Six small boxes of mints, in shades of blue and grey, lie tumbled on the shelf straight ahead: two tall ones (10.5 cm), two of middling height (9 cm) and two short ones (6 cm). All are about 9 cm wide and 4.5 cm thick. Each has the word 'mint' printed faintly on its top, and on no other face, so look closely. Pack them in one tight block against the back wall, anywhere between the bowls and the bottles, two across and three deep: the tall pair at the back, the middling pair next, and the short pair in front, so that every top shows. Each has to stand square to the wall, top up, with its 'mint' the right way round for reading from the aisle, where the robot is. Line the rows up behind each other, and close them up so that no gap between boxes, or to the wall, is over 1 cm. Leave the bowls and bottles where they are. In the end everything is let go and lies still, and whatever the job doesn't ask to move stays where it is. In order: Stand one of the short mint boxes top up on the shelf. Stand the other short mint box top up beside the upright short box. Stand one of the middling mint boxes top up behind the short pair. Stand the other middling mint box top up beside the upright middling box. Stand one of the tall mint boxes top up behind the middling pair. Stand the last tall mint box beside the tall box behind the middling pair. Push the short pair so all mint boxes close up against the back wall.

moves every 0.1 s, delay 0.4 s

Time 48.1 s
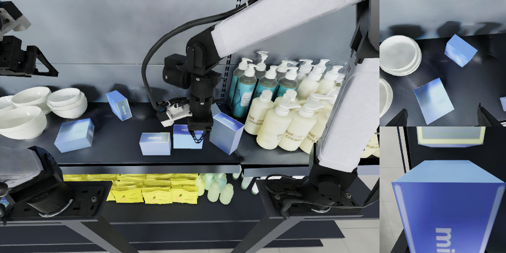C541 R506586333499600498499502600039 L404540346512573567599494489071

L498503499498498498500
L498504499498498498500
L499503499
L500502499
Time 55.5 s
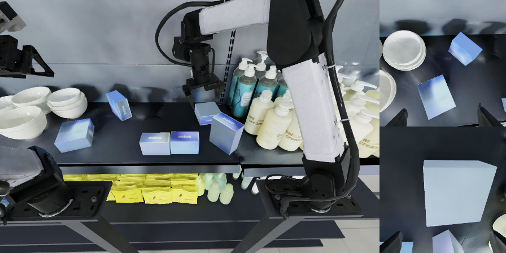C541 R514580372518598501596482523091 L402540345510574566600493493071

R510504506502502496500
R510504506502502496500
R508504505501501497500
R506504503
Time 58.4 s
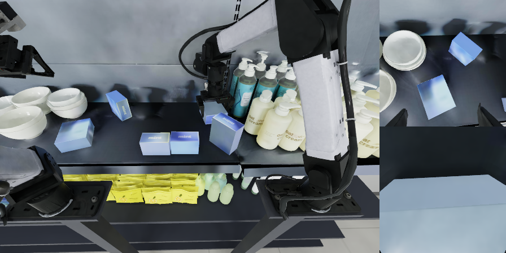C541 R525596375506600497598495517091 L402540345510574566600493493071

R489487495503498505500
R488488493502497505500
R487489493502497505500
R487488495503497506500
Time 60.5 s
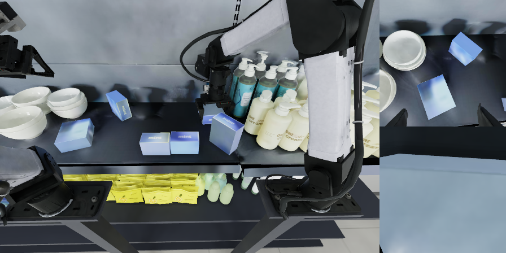C541 R522596370500600499598500520091 L402540345510574566600493493071

hold
hold
R501501499500500500488
R501501500500500500488
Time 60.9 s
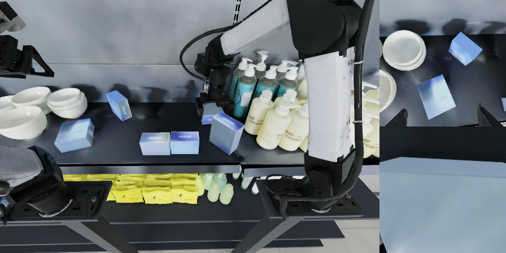C541 R522595371500600499598501520091 L402540345510574566600493493071

R501501499500500500492
R502501499500500500495
R502501499
R502501498
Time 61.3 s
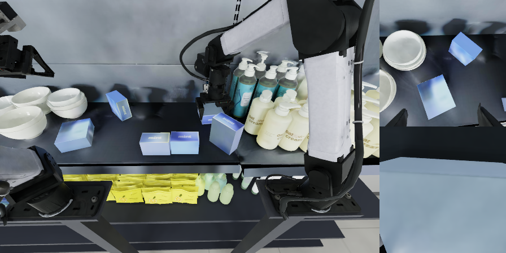C541 R522595371500600499598501520084 L402540345510574566600493493071

R502501498500500499506
R502501498
R502501498
R502501498
R501501498
R501501498
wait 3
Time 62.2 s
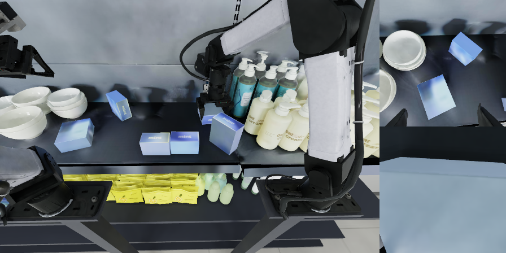C541 R522595371500600499598501520084 L402540345510574566600493493071

hold
R499486499499500501500
R498472498499501502500
R490460496499505509500
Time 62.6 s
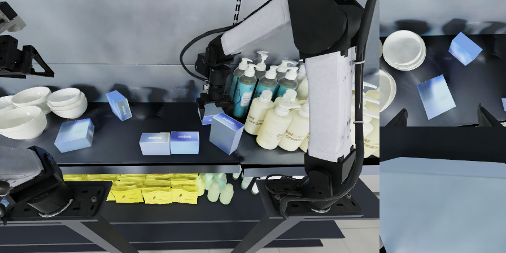C541 R522595370500600499598500520084 L402540345510574566600493493071

R478452500502510517500
R478460502502509516500
R477464497500511518500
R476467493497513520500
R481474493497511516500
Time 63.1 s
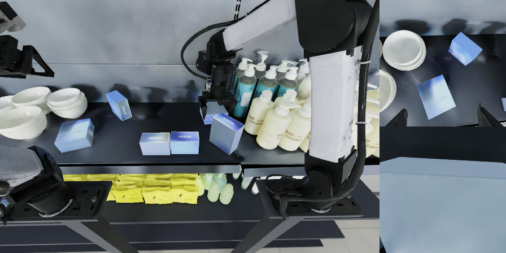C541 R523590367499600495598502518084 L402540345510574566600493493071

R483476491496511516500
R485481490495510515500
R485481490494510515500
R487483494496508513500
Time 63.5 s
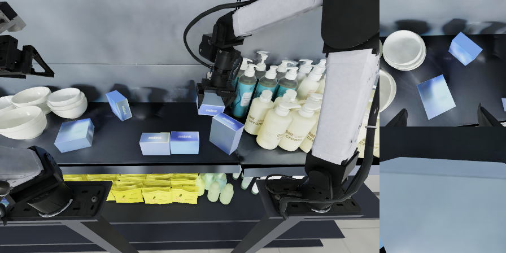C541 R517579365483599497598517509084 L402540345510574566600493493071

R488485496497507512500
R490487496497506511500
R491487496496506510500
R491487498497506509500
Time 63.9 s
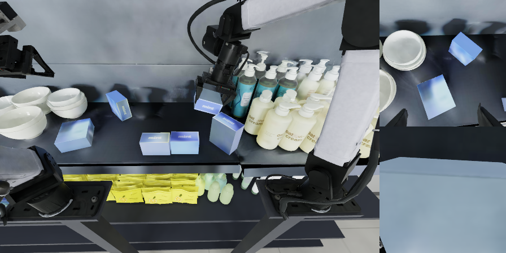C541 R513573361470595496595530499084 L402540345510574566600493493071

R491487498497505509500
R492488498497505509500
R492488498497505509500
R493490500498504508500
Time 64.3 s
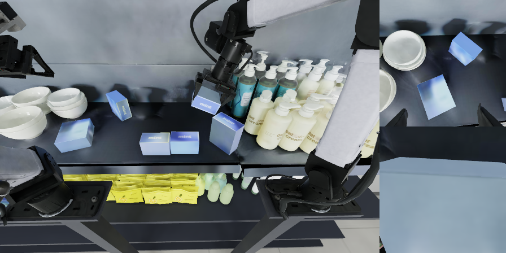C541 R511570359463593495593537493084 L402540345510574566600493493071

R495492501499503506500
R496494502499502505500
R497495503500502504500
R497495504500501504500
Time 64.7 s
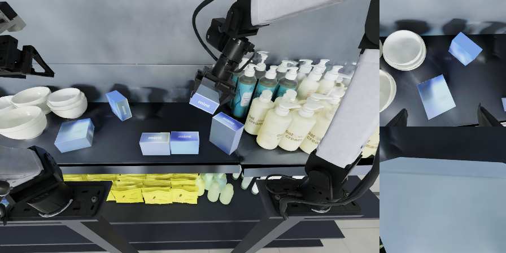C541 R510568358458590494590542489084 L402540345510574566600493493071

R497494504500501504500
R497495503500501503500
R498495503
R499496503
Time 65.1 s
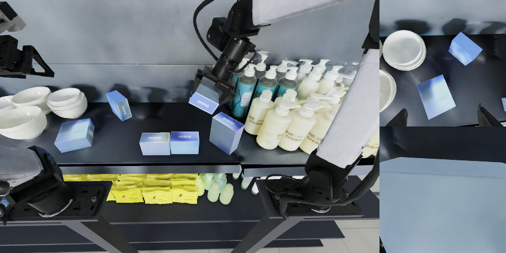C541 R509568357456590494590543488084 L402540345510574566600493493071

R500497503
R500497503
R500498503
R499498502
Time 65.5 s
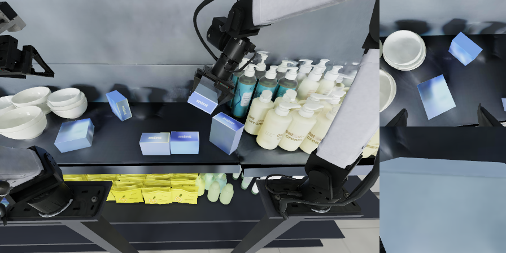C541 R509568357455589494589544487084 L402540345510574566600493493071

R499498502
R499498502
R499498502
R499498502
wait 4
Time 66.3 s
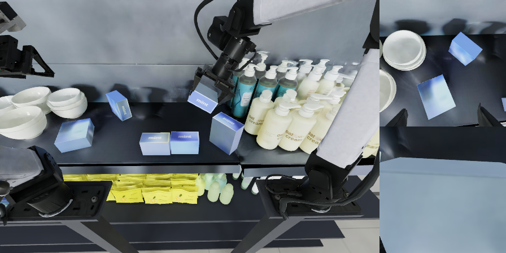C541 R509567358454589494588545487084 L402540345510574566600493493071

R497492492497504506500
R493483484494507513500
R493477473490510518500
R496479464486511519500
R498483461482511518500
R500484460480511518500
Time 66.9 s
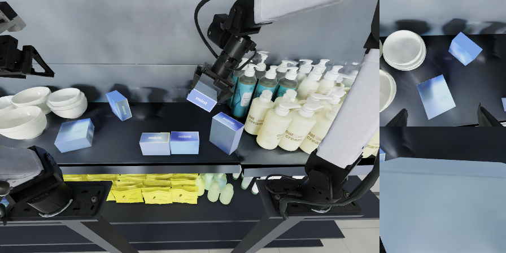C541 R507563358448586498585551485084 L402540345510574566600493493071

R502485461480510519500
R503484461480510519500
R503493471482506512500 L508504502501506505500
R502502481485503505500 L516508505502512510500
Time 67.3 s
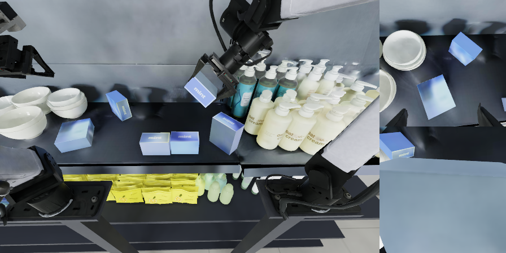C541 R506554350433574499572565474084 L402540345510574566600493493071

R500511490489501501500 L522509506502517514500
R501515492492500499500 L524505505503519517500
R501515493493499499500 L523503505504519519500
R501514494494499499500 L523502505504518519500
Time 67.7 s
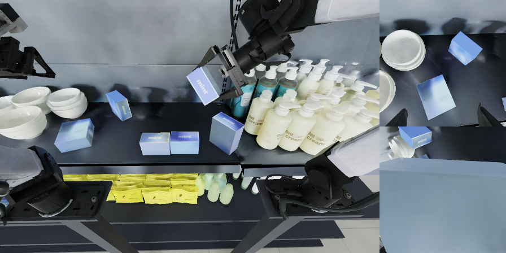C541 R506546342419559498555573460084 L405542346511574566599495489071

R501511496496499499500 L522501504504518519500
R501509498497499499500 L521500504504517519500
R500506499 L521499504505517520500
R500505500 L521497504506517520500
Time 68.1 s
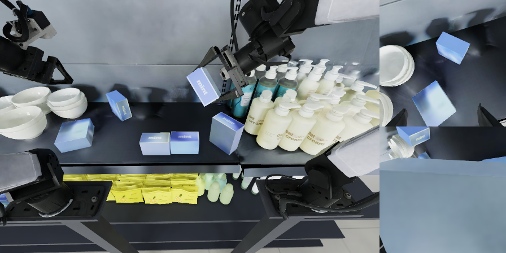C541 R506547340419559496554571456084 L414544348515573566594512467071

R500503500 L520497504506516520500
L519496504507516520500
L520496503507516520500
L520496503508516520500
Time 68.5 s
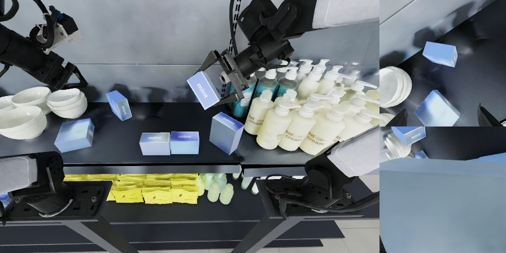C541 R506549340419559494555570454084 L424544349517573566580529448071

L521495503508515520500
L521495502508515520500
L522494502509515520500
L522494503510515520500
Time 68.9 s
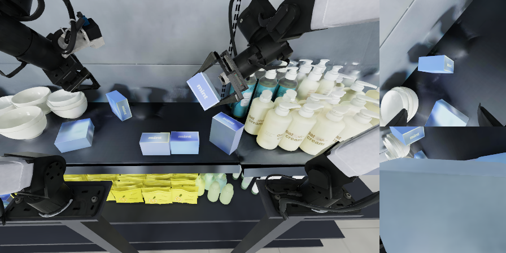C541 R506549340420559494555570454084 L434543350519572567561545435071

L523493503510515520500
L524493502510515519500
L525491501511515519500
L527489500512515519500
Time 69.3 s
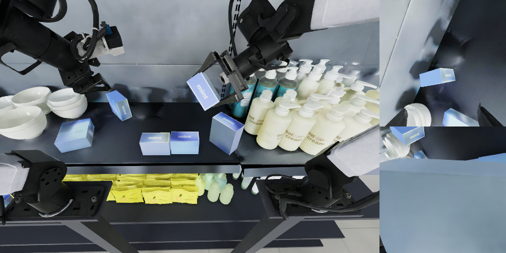C541 R506549340420559494555570455084 L442543349521570568540558429071

L528487499513515518500
L529484500513515518500
L530482499514514517500
L532479499515515516500
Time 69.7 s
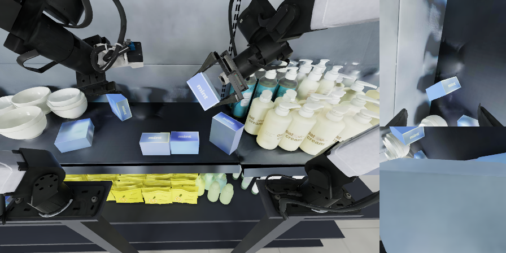C541 R506549340420559494555570455084 L454544347522569569509569428071

L532479497516515515500
L533480496516515515500
L534481494515515515500
L535481493515514515500
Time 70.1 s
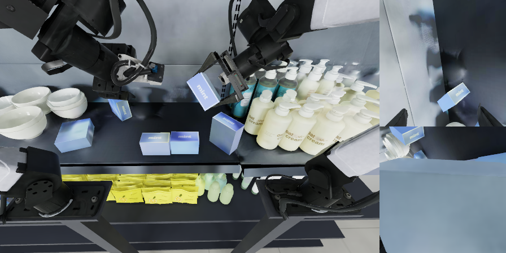C541 R506549340420559494555570455084 L463545345522569569484573433071

L536481492515514515500
L536481491516515515500
L537482489516515514500
L537482488516515515500
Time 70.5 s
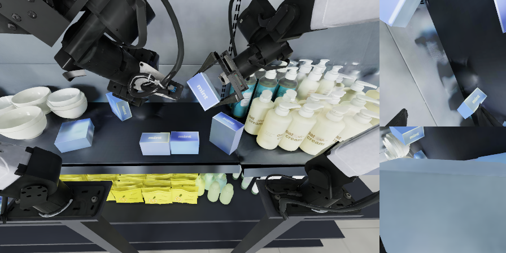C541 R506549340420559494555570455084 L476545341524565572456574449071

L525483493512510510500
L523483494512508508500
L523483494511508507500
L526485492511509507500
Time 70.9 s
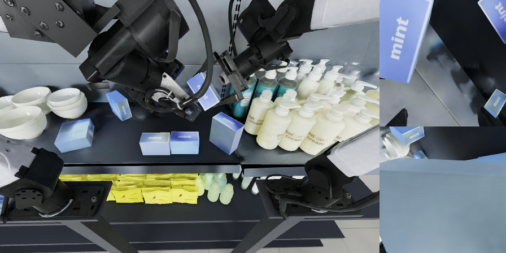C541 R506549340420559494555570455084 L488544335527561575435569468071

L519486495509506505500
L517487498508505503500
L516487501507504502500
L516488501507504502500
